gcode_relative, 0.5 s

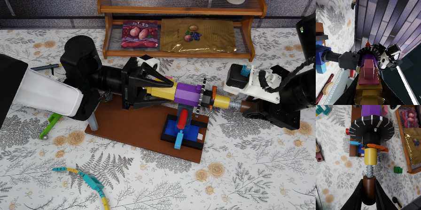R 263 -193 176, 33 40 -86, 94 -26 24, 26. L 313 -23 172, -28 -96 1, 24 -6 97, 38. Camera -30 4 590, 59 -2 -81, -2 -100 1

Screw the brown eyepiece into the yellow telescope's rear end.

T1 G91 G1 X1.3 Y3.6 Z-2.7 A0.0 B0.0 C0.0 S0.0
T2 G91 G1 X0.0 Y0.0 Z0.0 A0.0 B0.0 C0.0 S0.0
